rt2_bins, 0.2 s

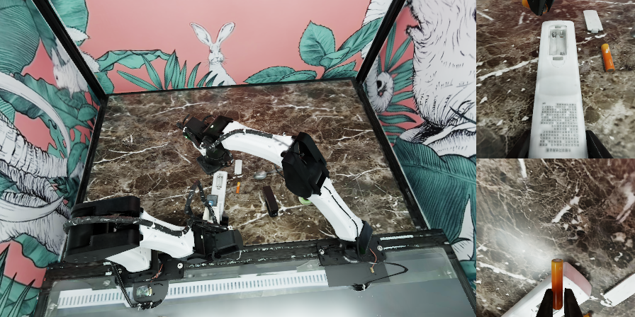R 299 100 56, 10 13 -99, 58 -82 -5, 9. L 152 103 13, 79 -13 -59, -16 -99 -1, 48. Camera -155 38 853, 52 -3 -85, -8 -100 -2

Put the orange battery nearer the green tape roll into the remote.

0 119 126 128 124 132 100 255 128 128 128 128 128 128 242
